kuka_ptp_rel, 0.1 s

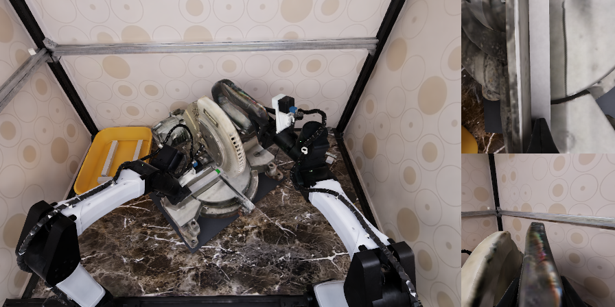R joints 12 78 61 26 -27 4, 416 -144 401, 77 62 14, 63 -78 -1, 37. L joints -31 96 73 -42 1 22, 339 98 124, 34 -23 -91, -77 -62 -13, 0. Camera -129 -65 882, 64 0 -77, -1 -100 -1

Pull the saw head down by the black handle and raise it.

R: PTP_REL {A1 -1.12, A2 -1.70, A3 -3.09, A4 0.60, A5 -1.25, A6 0.32}
R: GRIP(30.3)
